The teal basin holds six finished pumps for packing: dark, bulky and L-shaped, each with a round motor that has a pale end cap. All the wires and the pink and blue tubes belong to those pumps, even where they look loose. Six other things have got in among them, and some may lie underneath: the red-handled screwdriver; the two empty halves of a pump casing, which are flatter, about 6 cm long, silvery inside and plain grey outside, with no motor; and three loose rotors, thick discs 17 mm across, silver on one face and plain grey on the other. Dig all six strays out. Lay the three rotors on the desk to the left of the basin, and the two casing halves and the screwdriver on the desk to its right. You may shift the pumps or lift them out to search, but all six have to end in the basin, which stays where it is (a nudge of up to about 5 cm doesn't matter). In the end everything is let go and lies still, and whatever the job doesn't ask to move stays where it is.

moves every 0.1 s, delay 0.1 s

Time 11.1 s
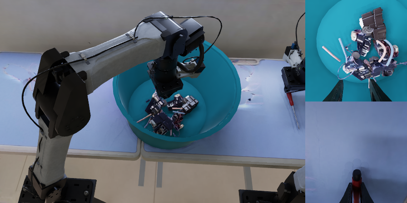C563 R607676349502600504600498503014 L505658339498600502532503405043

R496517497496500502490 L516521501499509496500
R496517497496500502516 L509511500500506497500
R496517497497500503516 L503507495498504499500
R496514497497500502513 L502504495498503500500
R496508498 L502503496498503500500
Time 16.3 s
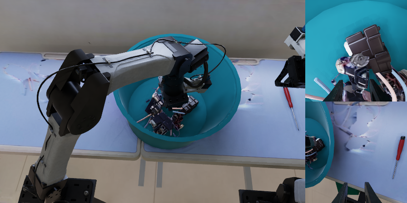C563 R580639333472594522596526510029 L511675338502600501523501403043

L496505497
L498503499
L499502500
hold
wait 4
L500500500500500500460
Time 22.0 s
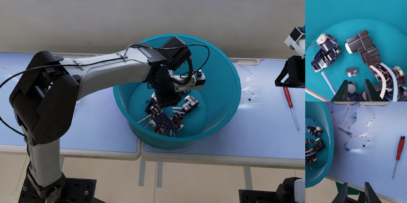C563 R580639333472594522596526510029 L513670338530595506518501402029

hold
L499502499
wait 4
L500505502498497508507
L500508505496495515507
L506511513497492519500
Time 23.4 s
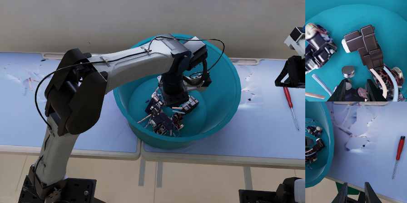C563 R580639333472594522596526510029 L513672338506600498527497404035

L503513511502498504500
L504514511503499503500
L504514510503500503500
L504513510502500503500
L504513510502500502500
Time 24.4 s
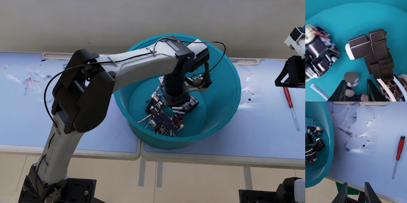C563 R580639333472594522596526510029 L513676339502600499528498404035

L502504505
L501501504
L501499502
hold
hold
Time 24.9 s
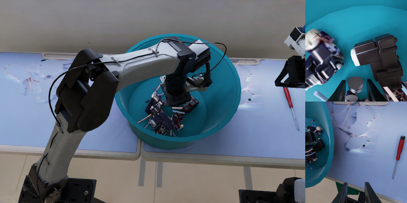C563 R580639333472594522596526510029 L513677341501600501529500404035

hold
hold
L500501500500500500465
L500501500500500500465
L500501500500500500485
L500500499499500500485
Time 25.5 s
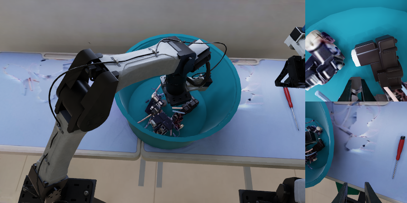C563 R580639333472594522596526510029 L514677341501600501529500404016

L499501499499500500485
L499495500
L499489499
L500480500
L500474500
L501466501
L500461501501499499490
L494454502501495498490
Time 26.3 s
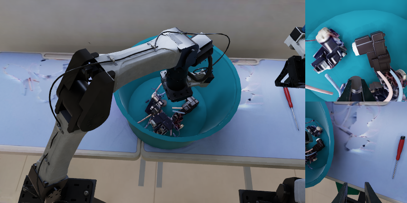C563 R580639333472594522596526510029 L513669341500600499529499404016

L488450502501493498490
L472452503501490498490
L459451507503487496490
L446455508503485496490
L439462503502485498490
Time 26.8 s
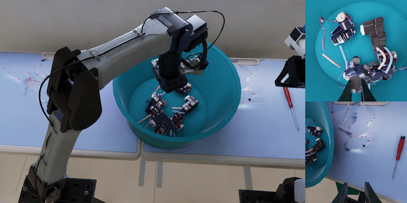C563 R580639333472594522596526510029 L505656342499600499538499408016

L442473499500488499490
L446480497499490500490
L452483496499492500490
L456483495499494500490
L470486493
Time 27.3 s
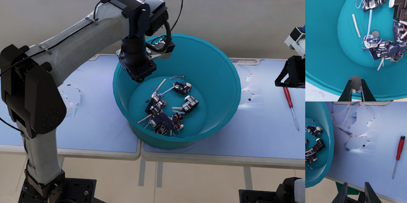C563 R580639333472594522596526510029 L485647345500600500554500416016

L482489492
L490493491
L492494491
L492494491
L492494491
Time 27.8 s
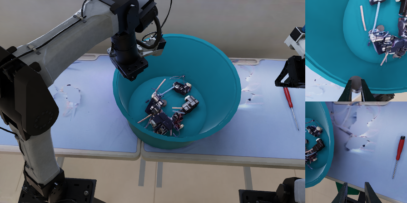C563 R580639333472594522596526510029 L481646345500600499556500417016

L494494494
L496495497
L497499499
L499501499
hold
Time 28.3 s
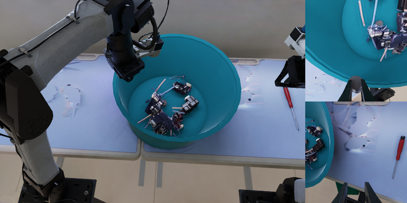C563 R580639333472594522596526510029 L479644344500600500555500416016

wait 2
L489500505503498498490
L478500511506496496490
R488502501498502500539 L466497518511493493490
R476504502497505500539 L462494521514493491490
R462507503494510499519 L455494522516492488490
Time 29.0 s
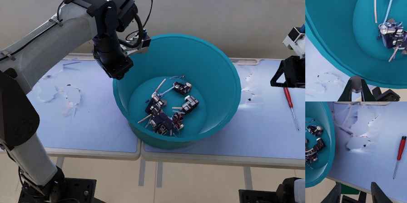C563 R578639333472594521596526511058 L470645348505600508561503420016

R458509504493515499500 L451496524517491486490
R452512505491521498500 L449504523518491484490
R448516506489526497500 L452512522518492482490
R445518508488530496500 L463530516516494480490
R445515512490532495500 L473544512515495479490
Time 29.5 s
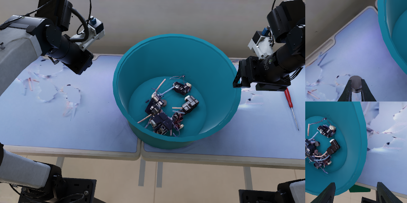C563 R555642333476596513597525498067 L446646361519589541576512437016

R445511515493534495500 L489554503512497479490
R444511516494535495500 L499557497510498479490
R444513516494535494500 L507551494507499481490
R443514515494534494500 L508548494503499483490
R444516513494533493500 L508545494497500487490
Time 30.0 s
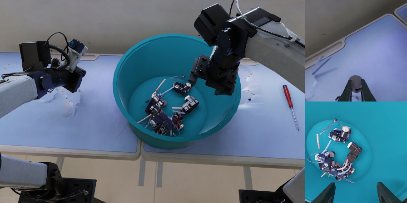C563 R529648336486599507593516466067 L439665365533570563583511445016

R443516512495532493500 L506541493494500491490
R446517512496529493500 L505530496495500494490
R449519512498527494500 L504524498497500496490
R462524511499523495500 L503517498497500496490
R473528509500520495500 L503512498497500496490
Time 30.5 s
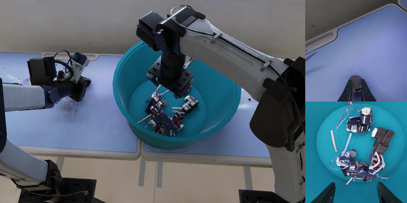C563 R505654338494600501579505439067 L439677364537568563584505445016

R488528507500514496500 L503508498497500497490
R497527506500510496500 L503507499497500497490
R501519505501506497500 L503507499497500497516
R503517503500504497500 L503507499497500497516
R504515502500503496500 L503505500498500497513
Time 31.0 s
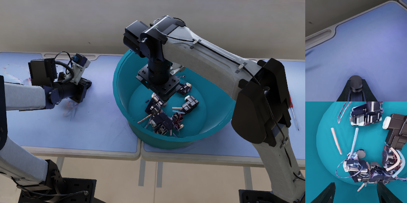C563 R499661339496600500571503429067 L440678363538569562584503445024

R504513503500502497500 L502502501
R504513503500502497500
R504513503500502497500
R504510502500502497500 L500492500
R503508502 L500482500
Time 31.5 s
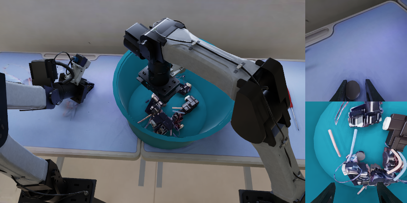C563 R500663340497600500570502428067 L440679363539569561584500445031

R502504501 L500467499498499500500
R501502501 L500454501498499500500
L501436503495496500500
L502425503490494500500
L503424496486490501500
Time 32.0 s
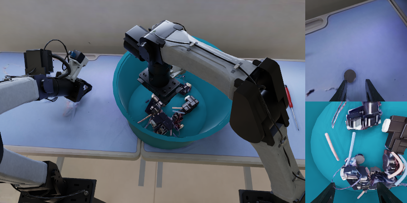C563 R500665340499600500569501428067 L441670356540579546585487449031

L505428491484489502500
L506436484483488504500
L505440483485487505500
L503449485489488505500
L502456487491490505500
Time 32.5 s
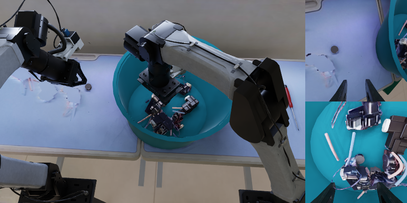C563 R500665340499600500569501428067 L444647345536591519590472467031

L500471495497493504500
L499483503501496504500
L498492504502498503500
L498493503503500503500
L499492503503500503500
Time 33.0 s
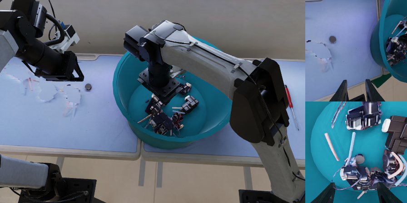C563 R500665340499600500569501428067 L445640342533593514593471476031

L499492503503501503500
L499493502503501503500
L499495501
L499497500
L500497500
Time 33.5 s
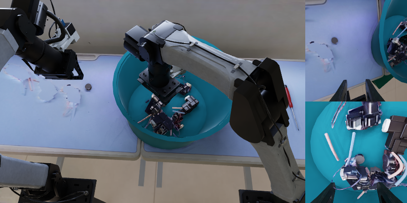C563 R500665340499600500569501428067 L444639343531594516593473476031

L500497500
L500498500
L500498500
hold
hold
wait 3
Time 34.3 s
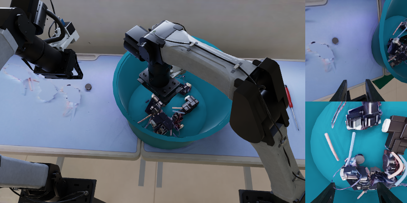C563 R500665340499600500569501428067 L444638343530594516593474475031

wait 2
R499506499
R499512499
R501511498
R500509498
R499507499
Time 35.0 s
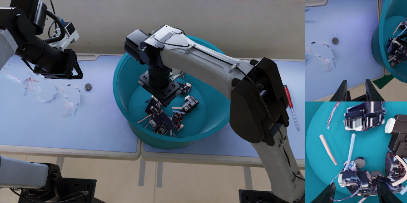C563 R500668340499600500569501428067 L444638343530594517593474475031

R499507499
R500507499
R499507499
R498507500
R498507500
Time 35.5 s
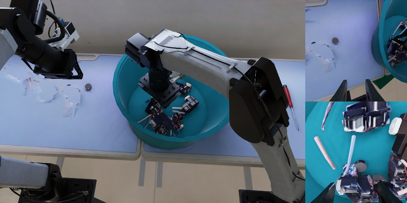C563 R500671340499600501569501428067 L444638343530594517593474475031

R499506499
R500505499
R499504499
R499503499
R499503499
R499502499
R499502499
hold
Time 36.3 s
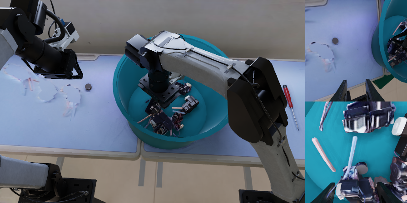C563 R500673340499600500569501428067 L444638343530594517593474475031

hold
hold
hold
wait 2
R499499500500499500460
R499499499500499500460
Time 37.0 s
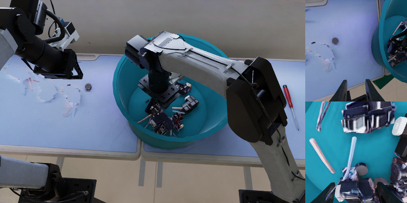C563 R500673340499600500569501427057 L444638343530594517593474475031

R499499499500499500460
R499499500500499500460
R499499500500499500460
R499499500501499500460
R499492501
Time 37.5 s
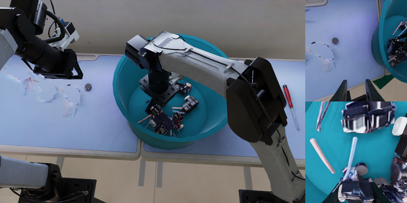C563 R500673340499600500569501427046 L444638343530594517593474475031

R499485502
R498480512502502501490
R498479523504505502490
R500486537506508503490
R504492545507511504490
R510503548507514503490
